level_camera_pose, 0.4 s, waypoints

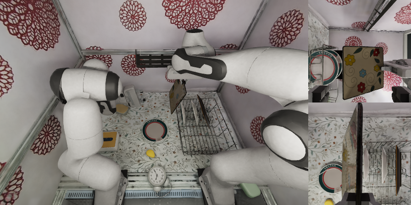R 169 503 577, 0 100 -1, 100 0 -1, 4. L -86 652 610, 99 -14 0, -14 -99 0, 77. Camera 897, -1 76 64, 100 1 0
R542626394500600499600500499004 L479663402599486500486401500077

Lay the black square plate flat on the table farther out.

R540626400476597499597524499000 L479658409596474500474404500077
